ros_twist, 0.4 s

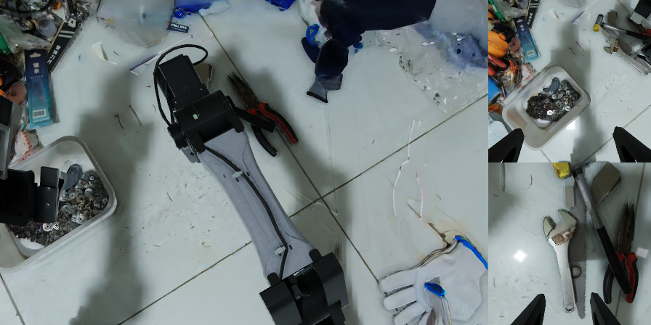R 427 64 111, 27 7 -96, 68 -72 13, 46. L 280 273 299, 46 0 -89, -2 -100 -1, 92. Camera 188 -31 887, 24 3 -97, 12 -99 0

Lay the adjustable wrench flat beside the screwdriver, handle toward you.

right_twist: {linear: {x: 0.001, y: 0.003, z: -0.038}, angular: {x: -0.04, y: 0.03, z: 0.04}}
right_gripper: {position: 0.045}
left_twist: {linear: {x: 0.000, y: 0.000, z: 0.000}, angular: {x: 0.00, y: 0.00, z: 0.00}}
left_gripper: {position: 0.092}
